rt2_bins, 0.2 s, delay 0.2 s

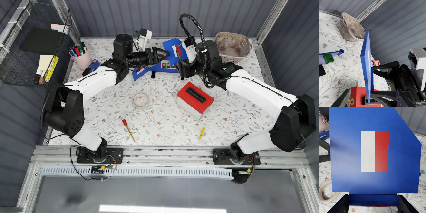R 351 -64 220, 68 48 -56, 51 -85 -11, 60. L 361 18 258, 37 -91 -21, -48 -37 79, 57. Camera -196 23 840, 47 2 -88, 1 -100 -1

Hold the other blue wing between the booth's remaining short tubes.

0 128 128 128 128 128 128 202 130 124 127 128 128 128 92
